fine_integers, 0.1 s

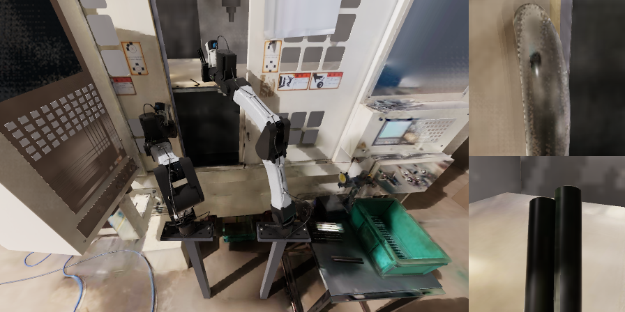R 471 134 670, 85 52 9, 53 -85 -1, 23. L 344 295 465, 99 -6 -9, -6 -100 0, 12. Camera -408 -1 869, 78 1 -62, 1 -100 0
47106,13429,67015,-18110,-5027,-19739,2252,34360,29549,46518,22867,-632,20952,1178

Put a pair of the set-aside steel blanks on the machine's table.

47358,13555,68237,-17609,-5114,-20090,0,34092,32512,46573,23535,902,21388,0
